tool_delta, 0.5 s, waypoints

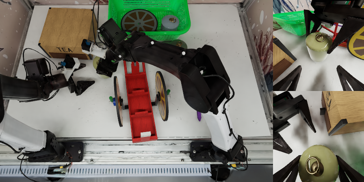R -146 623 350, -59 80 12, 20 0 98, 80. L -212 646 310, 81 39 45, 50 -3 -87, 86. Camera 700, 0 94 34, 100 0 0

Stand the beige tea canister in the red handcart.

R547500412488497519488 L500500500500500500501
